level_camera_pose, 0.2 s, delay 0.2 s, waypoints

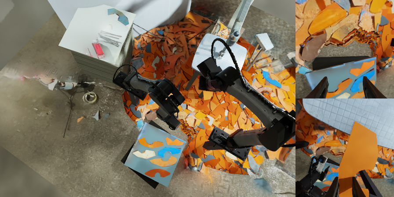R 289 855 318, 7 96 28, 99 -3 -12, 23. L 139 1176 209, 27 96 7, 82 -20 -54, 57. Camera 1420, 0 96 28, 100 0 0
R572714330507596528599497488023 L535794302527596507582480446057

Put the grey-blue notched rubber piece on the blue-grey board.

R572715319504594535599500490000 L536784316525597503590478463058
